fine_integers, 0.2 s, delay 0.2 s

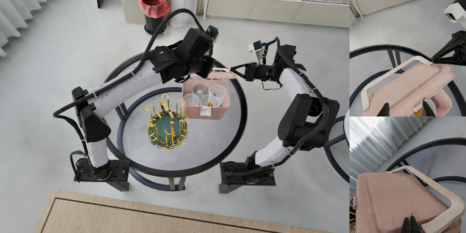R 378 -229 240, 39 88 -28, 69 -48 -55, 0. L 328 -98 334, 68 -49 -55, -59 -80 -1, 32. Camera -182 8 833, 49 0 -87, 2 -100 1
37832,-22920,24029,-18912,-5282,-9362,0,32761,-9812,33361,24035,-7958,13063,3233

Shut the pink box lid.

29426,-22270,18060,-18455,-5760,-9651,0,32761,-9812,33374,24017,-7944,13066,3114
